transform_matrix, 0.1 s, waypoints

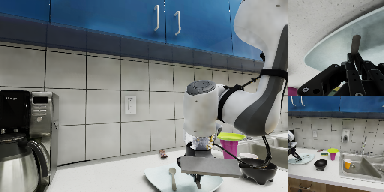R 438 107 172, 41 -27 -87, 48 87 -4, 11. Camera 14 457 417, 93 -35 8, -35 -94 -2
matrix: -0.770 0.484 0.415 0.438 0.406 0.874 -0.266 0.107 -0.492 -0.037 -0.870 0.172; gripper: 0.011

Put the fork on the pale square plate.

matrix: -0.752 0.509 0.418 0.463 0.444 0.861 -0.250 0.117 -0.487 -0.003 -0.874 0.166; gripper: 0.000
